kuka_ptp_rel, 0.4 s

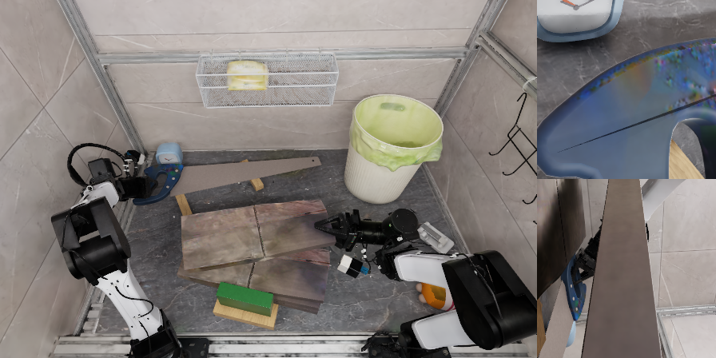R joints 15 82 21 74 -71 -76, 235 -79 242, 6 100 8, 3 -8 100, 19. L joints 28 112 78 -18 34 21, 481 445 121, 71 -27 -66, -19 -96 20, 27. Camera -134 34 876, 64 1 -77, 0 -100 -2

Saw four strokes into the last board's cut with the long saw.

R: PTP_REL {A1 0.02, A2 -0.24, A3 -0.12, A4 -0.44, A5 0.01, A6 -0.28}
R: GRIP(0.0)
L: PTP_REL {A1 0.56, A2 0.27, A3 -1.87, A4 -2.27, A5 -1.14, A6 -1.76}
L: GRIP(0.0)
